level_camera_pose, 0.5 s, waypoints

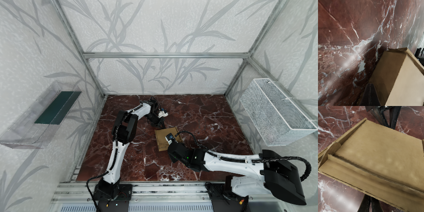R 77 717 259, -32 76 56, 84 -4 54, 0. L 38 766 422, 65 69 -31, 58 -72 -39, 0. Camera 798, 0 77 64, 100 0 0
R519679315468576556584496554000 L510692356565569469558428461000

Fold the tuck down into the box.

R517683314462575554581500558000 L510695356564570469557429459000
